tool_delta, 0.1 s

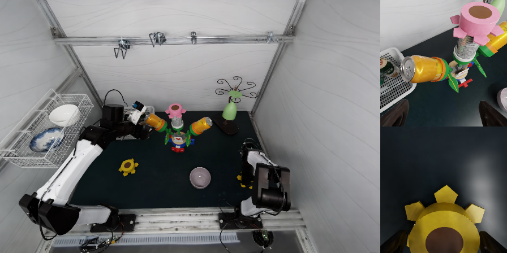R 328 856 350, 26 97 -5, -22 1 -98, 87. L -212 558 486, 47 58 67, 82 -1 -57, 88. Camera 882, 0 76 65, 100 0 0

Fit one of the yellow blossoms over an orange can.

R500500505501500500501 L500500500500500500501
